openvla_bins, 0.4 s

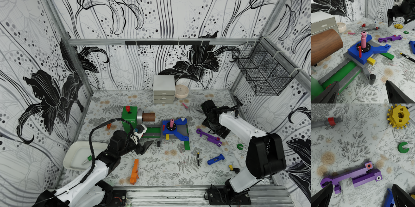R 356 152 876, 40 41 82, 67 48 -57, 95. L -47 177 792, 72 -22 66, 64 58 -50, 72. Camera 884, 0 -64 -77

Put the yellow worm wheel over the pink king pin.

205 130 160 152 210 180 255 128 128 128 128 128 128 192
